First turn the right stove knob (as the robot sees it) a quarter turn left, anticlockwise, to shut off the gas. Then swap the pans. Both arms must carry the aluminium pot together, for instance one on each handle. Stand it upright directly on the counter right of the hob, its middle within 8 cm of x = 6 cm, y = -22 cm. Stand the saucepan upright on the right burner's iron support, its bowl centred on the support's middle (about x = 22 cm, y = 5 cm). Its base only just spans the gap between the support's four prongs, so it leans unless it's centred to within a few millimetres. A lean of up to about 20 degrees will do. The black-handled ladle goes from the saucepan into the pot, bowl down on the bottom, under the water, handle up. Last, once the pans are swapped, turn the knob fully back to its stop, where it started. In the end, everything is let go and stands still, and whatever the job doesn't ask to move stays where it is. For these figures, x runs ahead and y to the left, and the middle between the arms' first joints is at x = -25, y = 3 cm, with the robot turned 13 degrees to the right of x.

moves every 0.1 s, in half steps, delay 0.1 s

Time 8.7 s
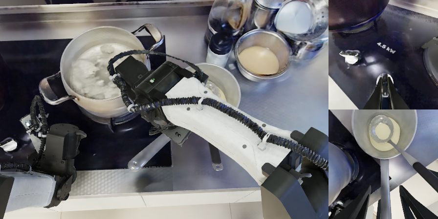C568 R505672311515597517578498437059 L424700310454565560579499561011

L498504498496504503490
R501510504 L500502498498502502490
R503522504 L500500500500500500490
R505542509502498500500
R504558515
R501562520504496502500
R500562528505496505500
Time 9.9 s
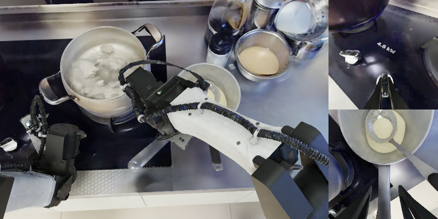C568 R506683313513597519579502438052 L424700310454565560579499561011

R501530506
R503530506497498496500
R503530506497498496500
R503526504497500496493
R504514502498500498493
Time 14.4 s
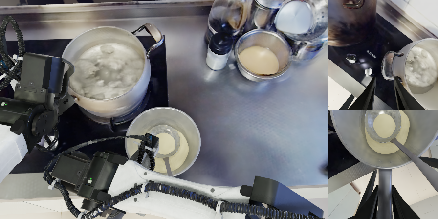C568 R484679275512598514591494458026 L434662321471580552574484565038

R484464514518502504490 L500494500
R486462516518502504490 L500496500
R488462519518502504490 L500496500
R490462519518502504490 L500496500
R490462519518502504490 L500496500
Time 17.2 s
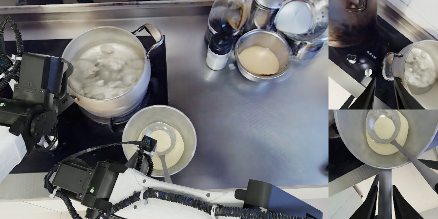C568 R482682278510597524591502458045 L434661321471579553574484565038

R496534483488496502500
R495534479486496502500
R495530479486498502500
R492524481486498502500
R494520483488500500500
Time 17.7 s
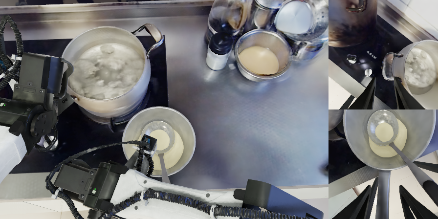C568 R482683278508596525591503460059 L434661321471579553574484565038

R500518486490500499500
R502500486494500497500
R502480486
R500442484
R500408482
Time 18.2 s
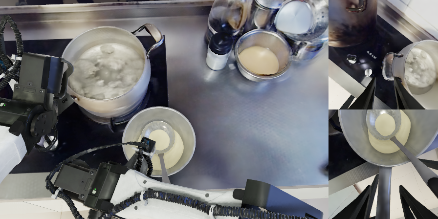C568 R482683276508597521591501460059 L434661321471579553574484565038

R510402501508496503500
R530414518513494506500
R557436546519490510493
R568454567525486513493
R564466585530484518500
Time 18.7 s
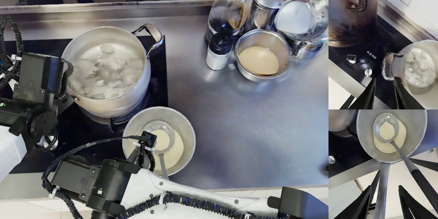C568 R486673278502597524593507464053 L434661321471579553574484565038

R542468594533482522495
R526464598537478527495
R521462602538478531500
R508462580533482524500
R498458580531482524500
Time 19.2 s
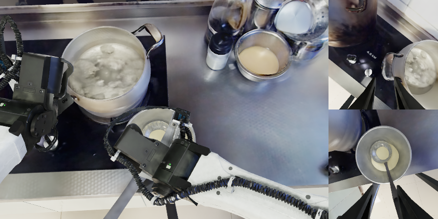C568 R500673293490593535594520473048 L434661321471579553574484565038

R489456587531480526500
R498460596533478528500
R498458580529484526500
R485452583531480528495
R479446588530478530495
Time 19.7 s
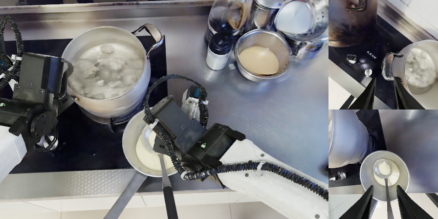C568 R503673305480588542594529482047 L434661321471579553574484565038

R481446600532478532500
R485450585529484526500
R477456584529480526500
R475462587527478524500
R477466600527478526500
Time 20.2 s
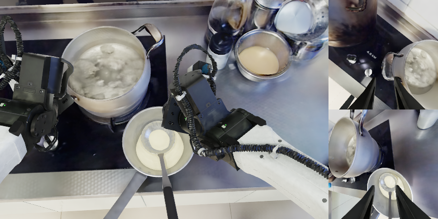C568 R504669320466580549590542494044 L434661321471580553574484565038

R481464586525484523500
R472446591529482526500
R465432602532482530500
R465428618534482533500
R471432601533486528500
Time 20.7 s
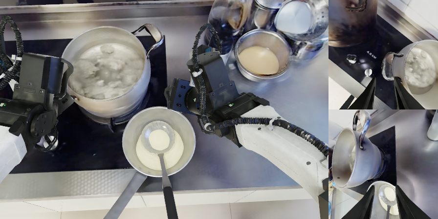C568 R505672335454573550586552503044 L434661321471580553574484565038

R469430599533484526500
R467428597531484528500
R468428605531484528500
R477432598529488526500
R477436582527488522500
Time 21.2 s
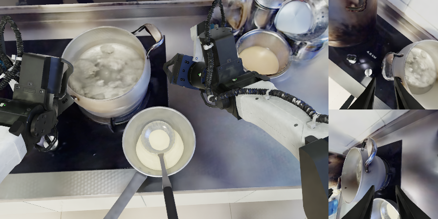C568 R503670349444564552579560511044 L434661321471580553574484565038

R475436569526488519500
R476438561526490519500
R481440556524492517500
R483442552522492515500
R483442550522494515500
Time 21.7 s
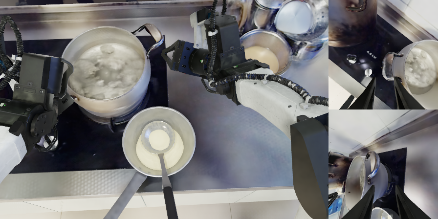C568 R502669356438559552575565516044 L434661321471580553574484565038

R485442551523494513500
R486446549521494513500
R488448547521496513500
R489450541521496511500
R489450535519496510500
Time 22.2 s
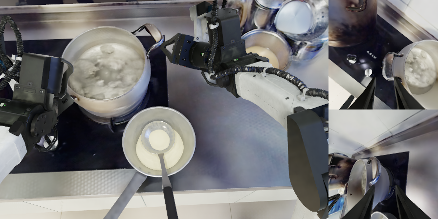C568 R501668359435556552572567518044 L434661321471580553574484565038

R488450533519496509500
R490448533519498509500
R490450531519498509500
R490452531519498509500
R492458527517498506500
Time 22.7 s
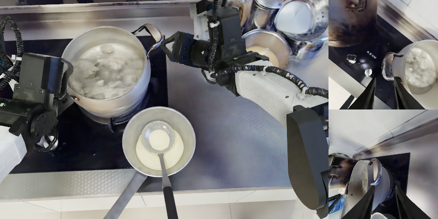C568 R500665361434553553571567521044 L434661321471580553574484565038

R496470518511498506500
R497488508506500503500
hold
hold
R500506498
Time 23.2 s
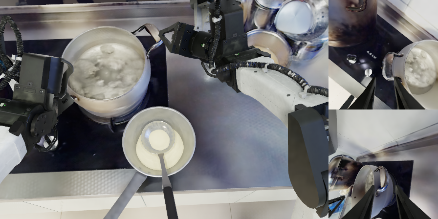C568 R500661364432548556569568525044 L434661321471580553574484565038

R500504498
R501504496
R501504496
R500504498
R500504498
R501504496
R500504498
R500504498
R500504498
R502504498
R502504498
R502504498
R500504498
R491512507 L497510510
R482520516 L491522519502498502500
R468530530 L486538532
R452528542 L483556540
R450510542 L485558540
R457502537506500501500 L489550535
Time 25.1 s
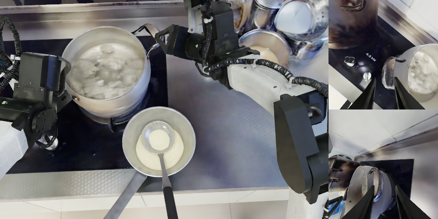C568 R495669368432551553569568523044 L430667325469579553573484567038

R474494527506500501500 L497530526
R487486521506502501500 L502518518
R492486513506502499500 L503516510
R493486511506502499500 L503518506
R493486511 L503518504
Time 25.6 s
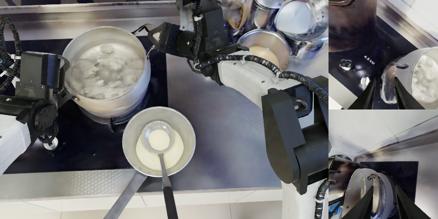C568 R493670370433551554569568523044 L430668328469578555573482566038

R491484509506500501495 L501520504
R491488507504500501495 L502518502
R493494505 L502510502
R498500502
R500502502
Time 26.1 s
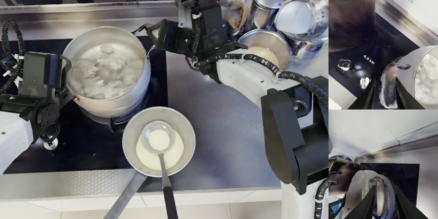C568 R492668371432549555569568524039 L430670328470579553574484566038

hold
R500502500500500500461 L500500500500498500462
R500500500500500500461 L500500500500498500462
R504504501500502498482 L500498500500498500484
R504502499502498496482 L500498500498504504487
